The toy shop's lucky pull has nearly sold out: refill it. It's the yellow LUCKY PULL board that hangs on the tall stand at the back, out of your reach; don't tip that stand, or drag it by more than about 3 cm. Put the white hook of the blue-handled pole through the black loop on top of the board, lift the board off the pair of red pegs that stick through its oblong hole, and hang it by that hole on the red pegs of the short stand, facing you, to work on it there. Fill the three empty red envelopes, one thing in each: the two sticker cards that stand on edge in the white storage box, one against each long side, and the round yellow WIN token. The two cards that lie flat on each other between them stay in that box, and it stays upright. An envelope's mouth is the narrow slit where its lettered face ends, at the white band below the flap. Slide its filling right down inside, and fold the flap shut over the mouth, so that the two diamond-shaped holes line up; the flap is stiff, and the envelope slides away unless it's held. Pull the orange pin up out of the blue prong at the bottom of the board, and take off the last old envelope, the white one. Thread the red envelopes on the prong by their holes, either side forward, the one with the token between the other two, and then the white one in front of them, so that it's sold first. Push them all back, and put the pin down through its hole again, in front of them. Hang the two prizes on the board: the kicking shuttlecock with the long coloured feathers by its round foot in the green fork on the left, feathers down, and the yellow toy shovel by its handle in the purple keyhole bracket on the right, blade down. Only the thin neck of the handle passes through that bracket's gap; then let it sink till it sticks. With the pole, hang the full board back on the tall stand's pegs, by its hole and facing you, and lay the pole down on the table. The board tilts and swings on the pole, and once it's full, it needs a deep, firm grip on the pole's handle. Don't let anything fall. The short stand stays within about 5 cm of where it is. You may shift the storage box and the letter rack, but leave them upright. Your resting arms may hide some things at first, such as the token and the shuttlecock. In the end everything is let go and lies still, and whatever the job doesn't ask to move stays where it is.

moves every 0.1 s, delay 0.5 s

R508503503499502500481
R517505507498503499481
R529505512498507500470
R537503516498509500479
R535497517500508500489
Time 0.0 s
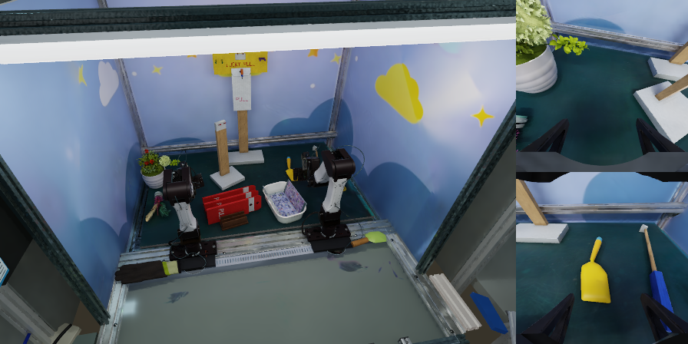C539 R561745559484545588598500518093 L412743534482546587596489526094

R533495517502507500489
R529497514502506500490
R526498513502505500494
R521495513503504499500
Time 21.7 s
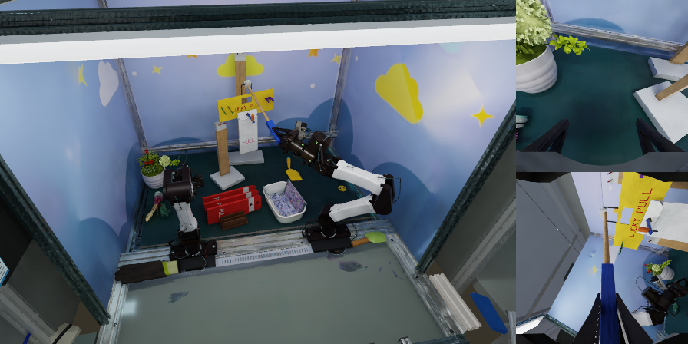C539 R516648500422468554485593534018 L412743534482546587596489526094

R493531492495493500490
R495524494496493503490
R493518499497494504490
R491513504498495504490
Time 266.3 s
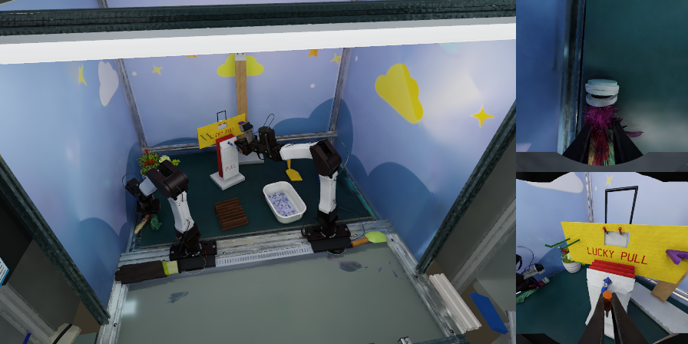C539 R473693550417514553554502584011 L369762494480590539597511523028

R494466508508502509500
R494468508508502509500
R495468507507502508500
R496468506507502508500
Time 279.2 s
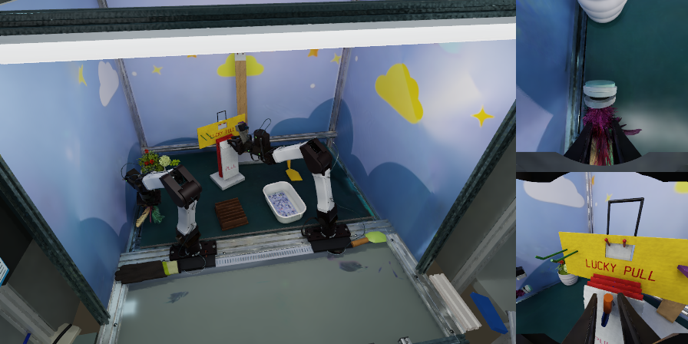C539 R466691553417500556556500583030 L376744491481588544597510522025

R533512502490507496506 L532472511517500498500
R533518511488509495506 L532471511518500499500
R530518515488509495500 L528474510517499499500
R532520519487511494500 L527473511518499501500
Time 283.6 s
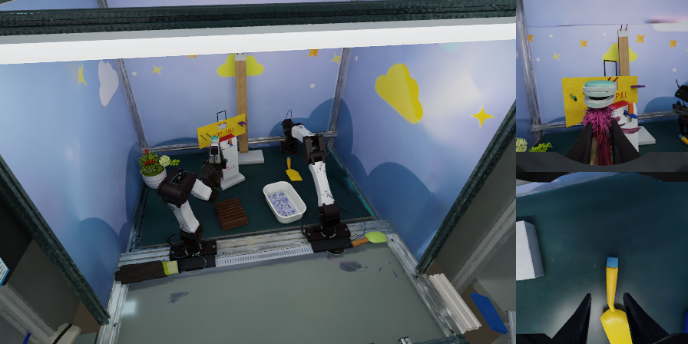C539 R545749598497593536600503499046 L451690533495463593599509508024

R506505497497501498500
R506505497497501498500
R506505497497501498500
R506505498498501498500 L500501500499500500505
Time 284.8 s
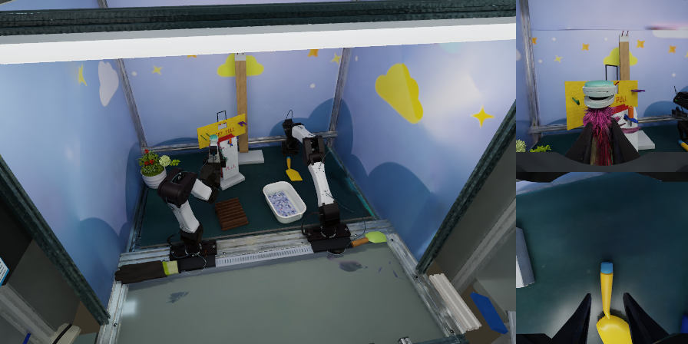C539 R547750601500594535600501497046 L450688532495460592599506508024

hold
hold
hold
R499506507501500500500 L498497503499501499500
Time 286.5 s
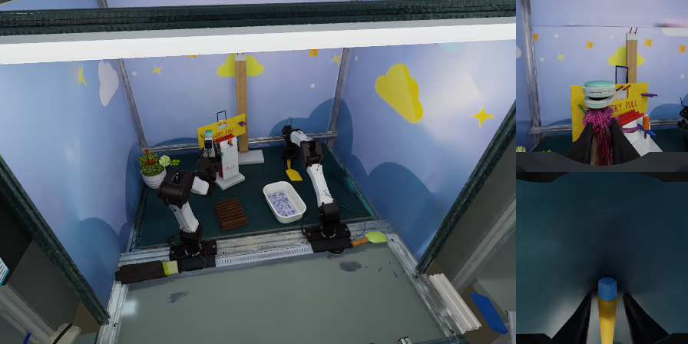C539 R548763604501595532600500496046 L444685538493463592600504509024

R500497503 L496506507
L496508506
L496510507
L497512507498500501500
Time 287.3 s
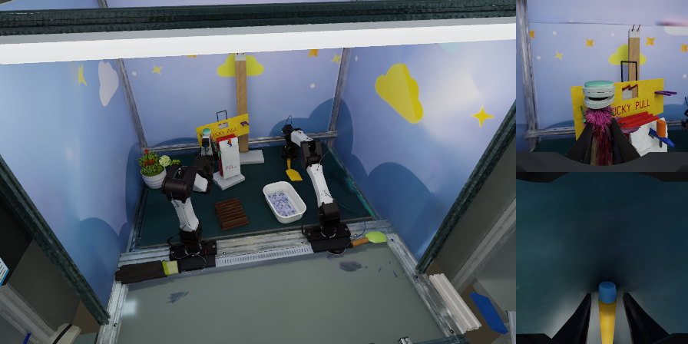C539 R548762606501594534600501496046 L441686543494461592600504508023

L499510505497500501500
L499510505497500501500
L499510505497500501500
L499510505497500501500
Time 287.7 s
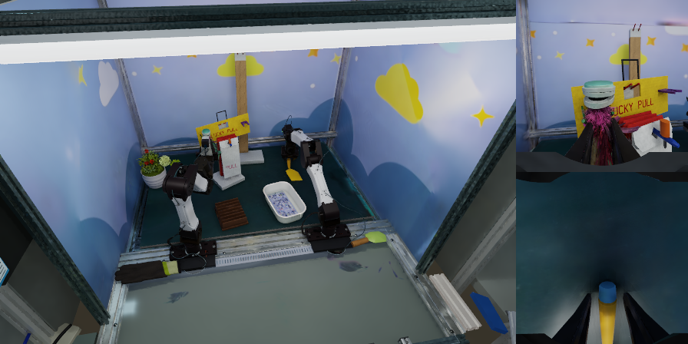C539 R548762606501594534600501496046 L441687544494461592600504508023

L499509505
L500507503
L501504502
hold
L502497499
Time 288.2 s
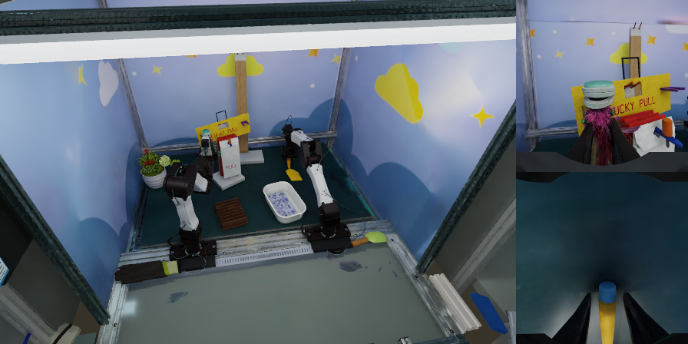C539 R548762606500594534600501496046 L440688544494462592600504508023

L502497499
L501497499
L501497499
L501497499
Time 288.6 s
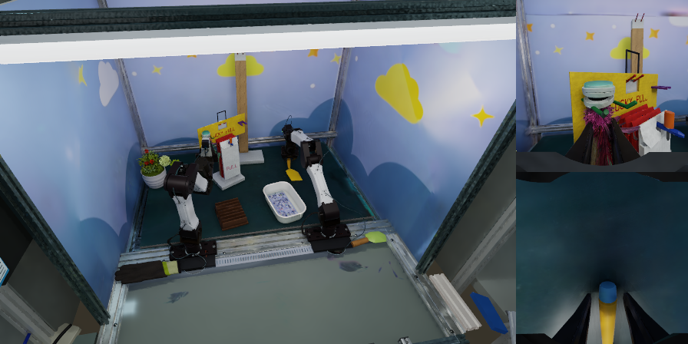C539 R548762606500594534600501496046 L440690546494465593599505509023

L501497499
L501497499
L500497499
L500497499
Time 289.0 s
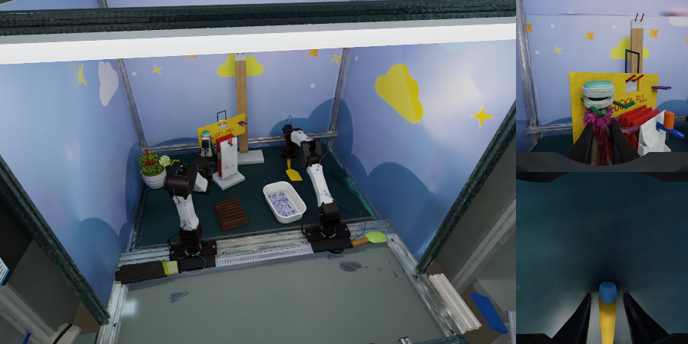C539 R548762606500594534600501496046 L440690546494465593599505509023

L500498499
L500498499
L499498499
L499498499
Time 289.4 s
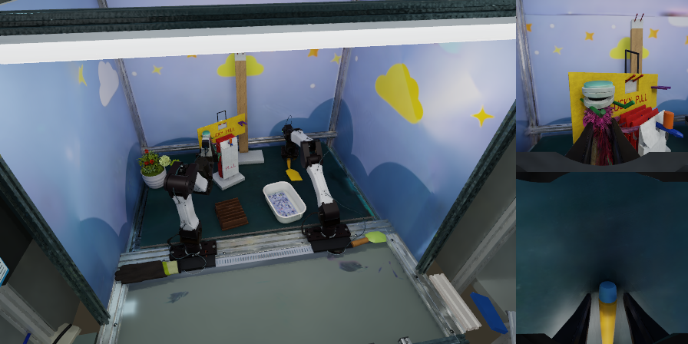C539 R548762606500594534600501496046 L440690546494465593600505508023

L500498499
L500498499
L500498499
L499498499
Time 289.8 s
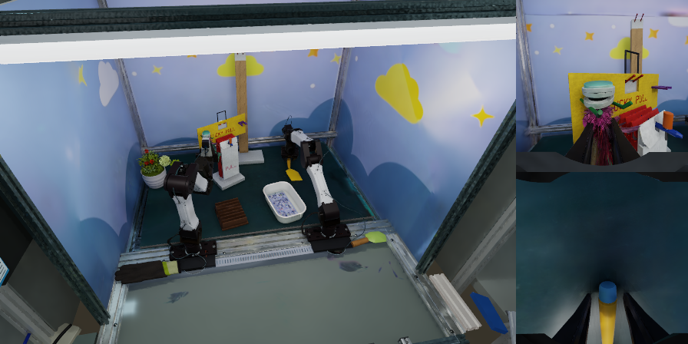C539 R548762606500594534600501496046 L440690546494465593600505508023

L499498499
L499498499
L500498499
L500498499
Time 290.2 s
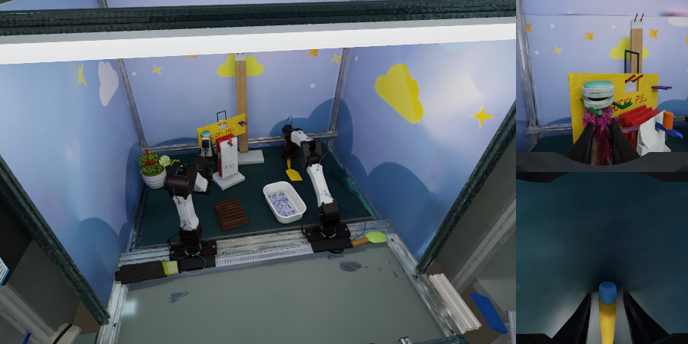C539 R548762606500594534600501496046 L440690546494465593600505508023

hold
hold
hold
hold
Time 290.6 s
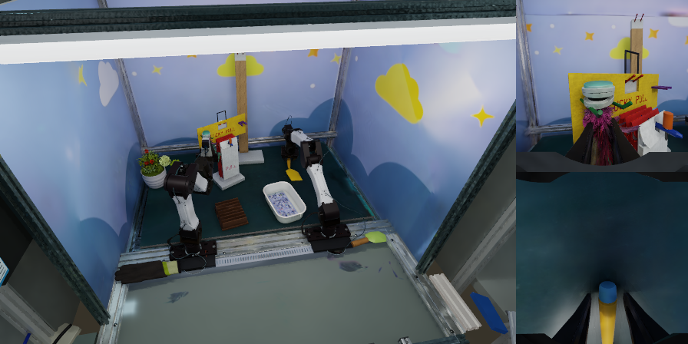C539 R548762606500594534600501496046 L440690546494464593600505508023

hold
L500501500500500500505
hold
hold
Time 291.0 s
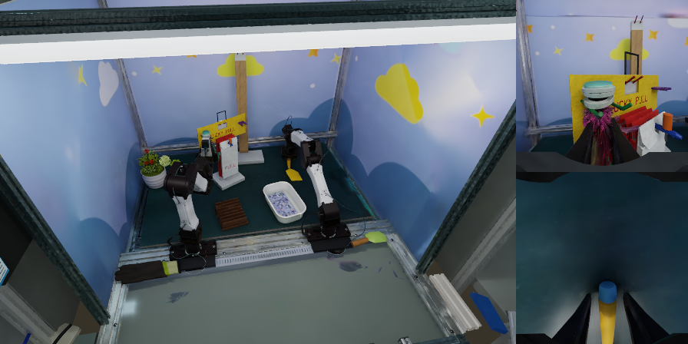C539 R548762606500594534600501496046 L440690546494464593600505508023

hold
hold
hold
hold
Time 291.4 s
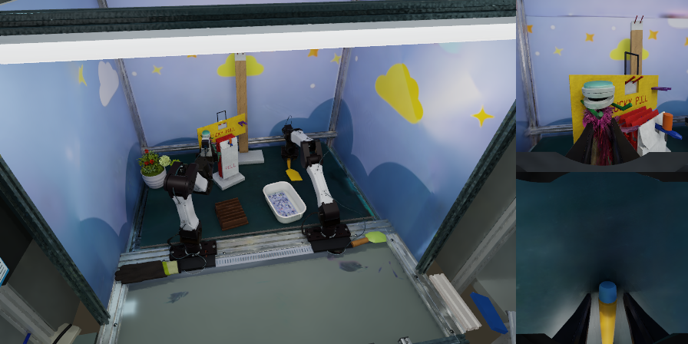C539 R548762606500594534600501496046 L440690546494464593600505508023

hold
hold
hold
hold
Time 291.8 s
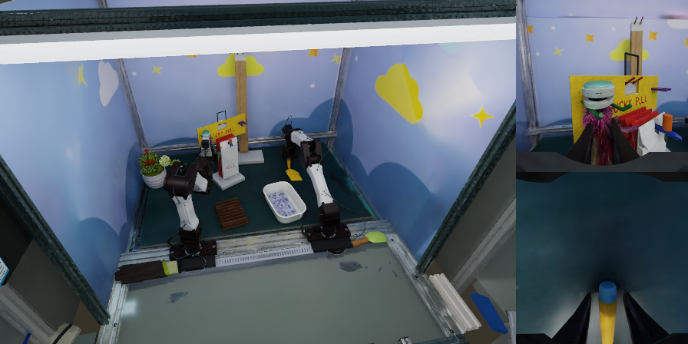C539 R548762606500594534600501496046 L440689545494463593600505508022

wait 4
R500500501500500500460 L500501500500500500528
R500500501500500500460 L500501500500500500528
R500500500500500500475 L500501500500500500517
R500500500500500500478 L500502501
R500500501500500500478 L500503501
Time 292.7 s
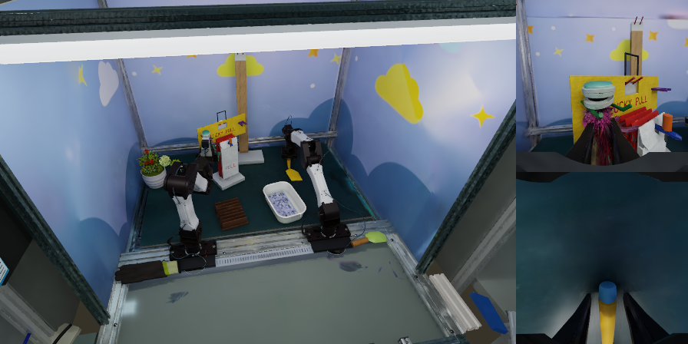C539 R548762606500594534600501496046 L440689545494463593600505508022

R500500500500500500478 L500503501
L500503501
L500502501
hold
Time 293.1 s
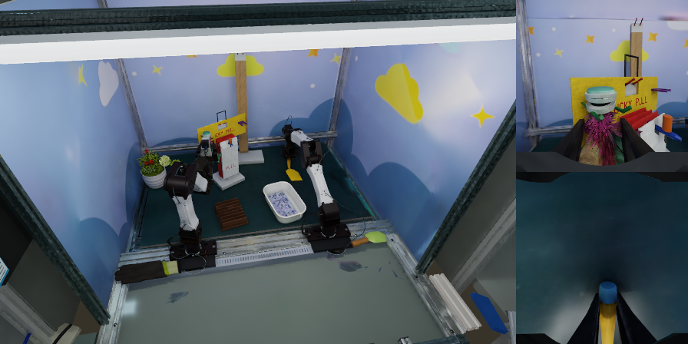C539 R548762606500594534600501496023 L440689545494463593600505508050

hold
hold
hold
hold
hold
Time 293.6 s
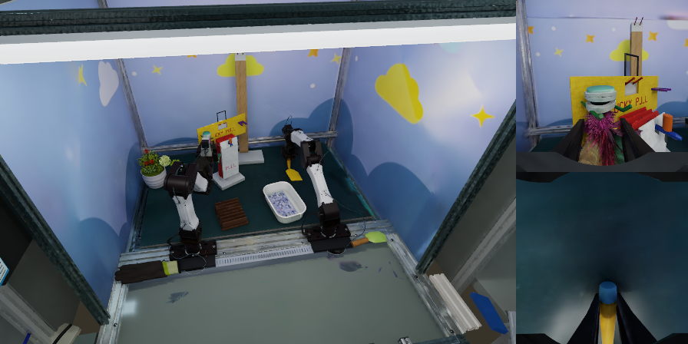C539 R548762606500594534600501496023 L440689545494463593600505508050

hold
R500489492498500499490 L501501489499499501500
R499479485496500499490 L500502479499498501500
R495465491501500501490 L501509472497498501500
R491452500507499503490 L502512472495499501500
R489440510513499505490 L502518475492499502500
R484435506518497506490 L494518474486498502505
R478437499520495507490 L487516472481498502505
R477447495519494506490 L485513475481498501500
R472448496521493507490 L483519480476499500500
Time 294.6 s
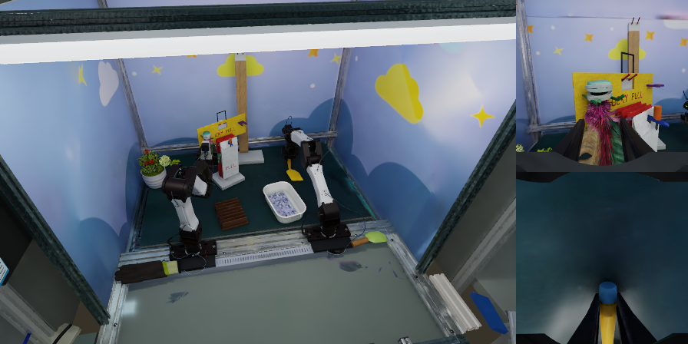C539 R548761604501595531600500496023 L441692540496464593600505507050

R470451496522492507490 L481534486469500500500
R475458494519493506490 L484535490470501500500
R473453495521493506490 L485525490473501498500
R472448494524493507490 L486522490474502497500
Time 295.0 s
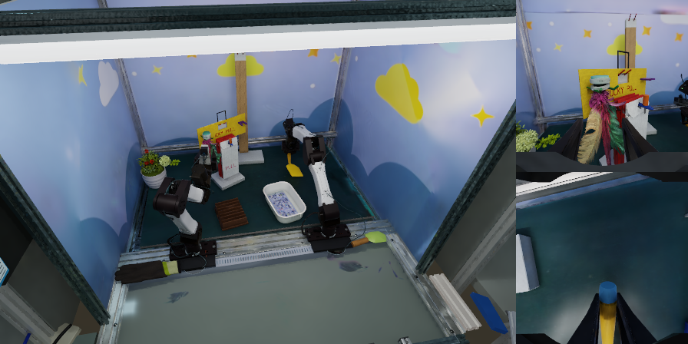C539 R547747602497591541600504497023 L440691530497470595600506505054

R476453494521494507490 L487518491478501498500
R475449494523493507490 L486519490478502498505
R474445495525493507490 L485521491477502498505
R479454495521495506490 L487518493481502498500
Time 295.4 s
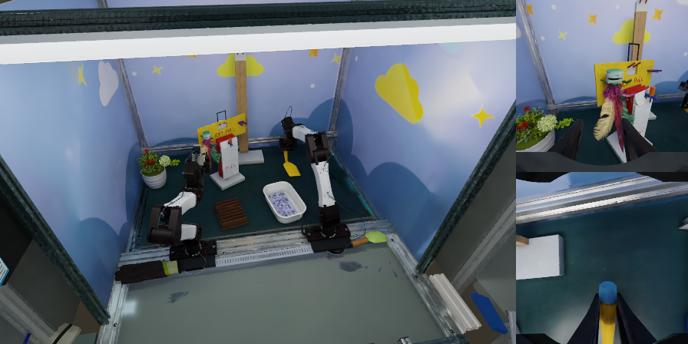C539 R540738598491584553600508504023 L433693523494488599600507506054

R477450493522494506490 L488518492481502498500
R476447493524494507490 L488519491481503498500
R480454492521495506490 L488516492483502499500
R478449491522495507490 L488517491483503499500
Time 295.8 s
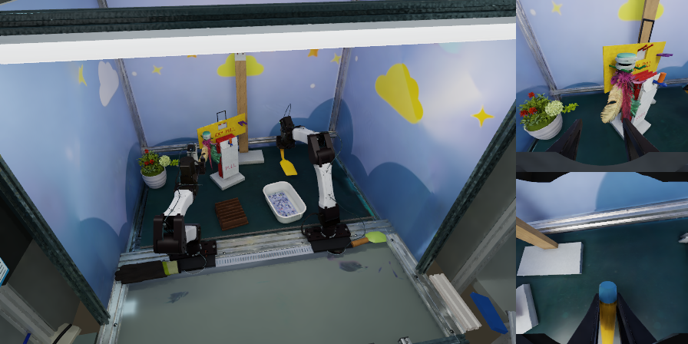C539 R535730594484576564599512511023 L429696521494506600600506505057

R477446491524494507490 L488519490483504500500
R481451490522495506490 L488516490485503500500
R479448488523495507490 L486515490486502500500
R478444487525494508490 L485514489486502500500
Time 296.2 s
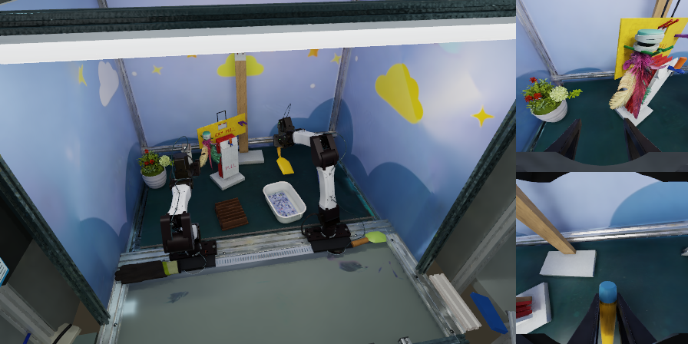C539 R529721590476564573597514519023 L422701519494525597600504506059

R481449488522495507490 L485512490488501500500
R480446486523495508490 L487509491491501500500
R479443485525495508490 L490506493494500500500
R482449485522495508490 L491502495496500500500
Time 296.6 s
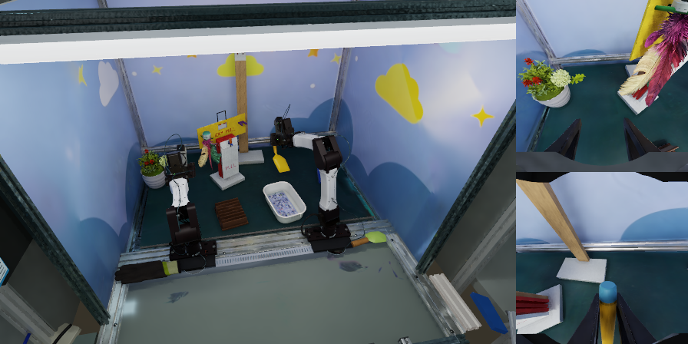C539 R522711586468549581595515528023 L416709517494544590600502506059

R481446483523495508490 L495497497
R481443482525494509490 L498494498
R483448482522495508490 L500492498
R482446479523494509490 L499492498
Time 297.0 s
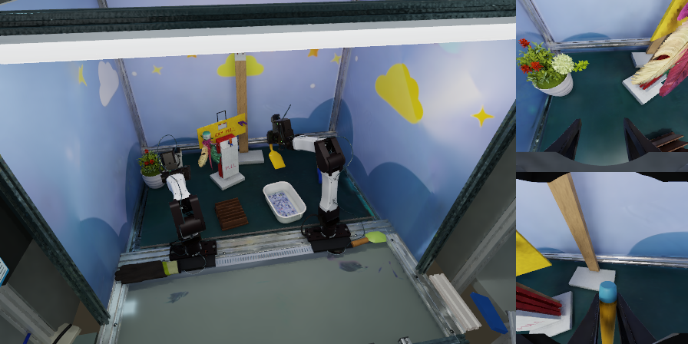C539 R516702582461534585592515537023 L410714515494555583600500507059

R481444477524493509490 L499492499
R483448478522493509490 L499491499
R481446477523493509490 L500492499
R479445476524493509490 L500495499
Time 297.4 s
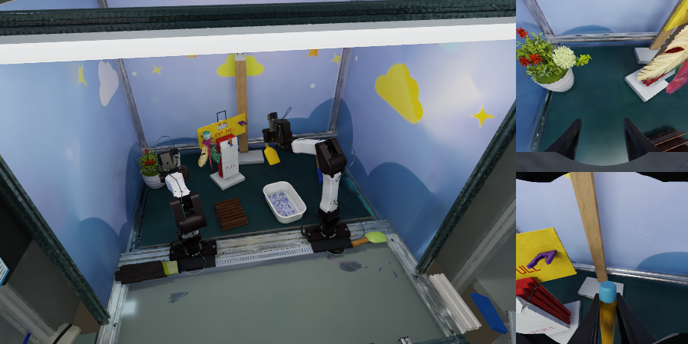C539 R509692578454518587589513545023 L409716514494558581600499508059

R483453478521494508490 L500498499
R481456477520493508490
R481461479518493507490
R483468483515494506490
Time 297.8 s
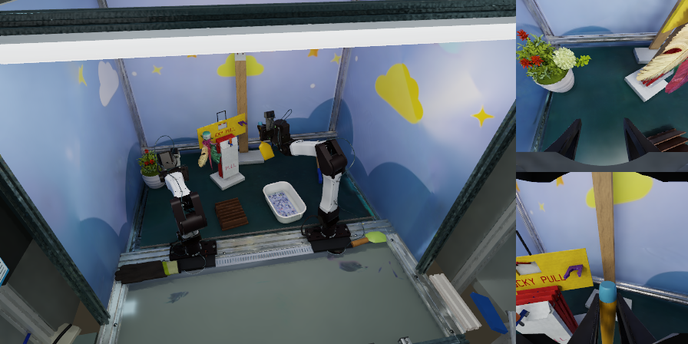C539 R503683573448501585585509552023 L409715514494558581600500507059

R482475491512495505490
R482479499510497504490
R483480503509497504490
R487482500507497504490
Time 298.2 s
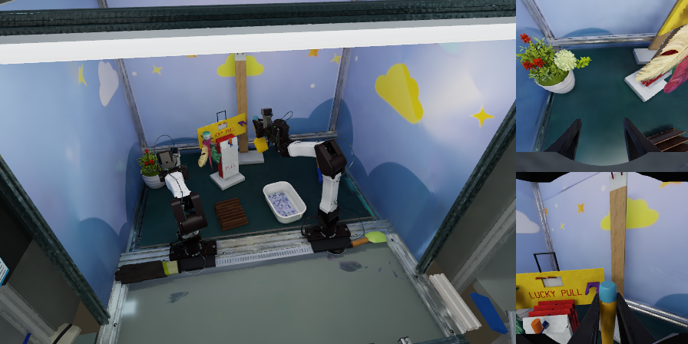C539 R497672568443484581581505558023 L409714514494557582600501507059

R491484500506498504490
R493484501505499504490
R493485502505499504490
R493487504504500504490
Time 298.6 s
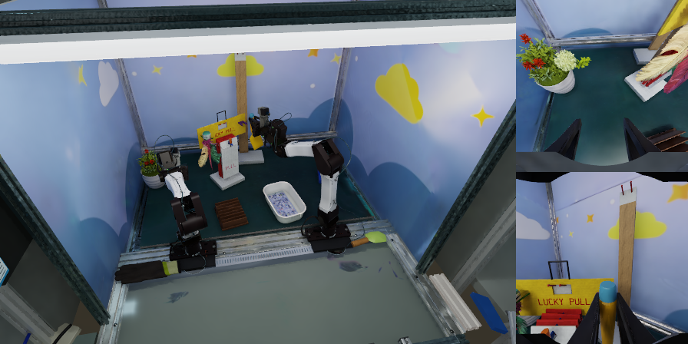C539 R493669567441477577579502561023 L409714514494557582600501507059

R494488504504500503490
R494488505504500504490
R496488502504500503490
R498489501503500503490
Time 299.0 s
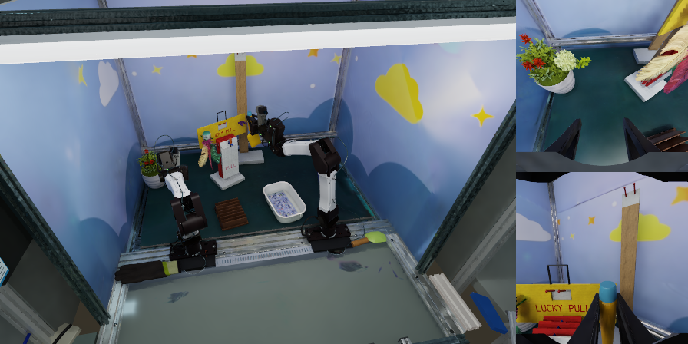C539 R490667569441475576579502562023 L409714514494557582600501507059

R499490499503500503490
R499489498503499503490
R498490498503499503490
R498491498503499503490
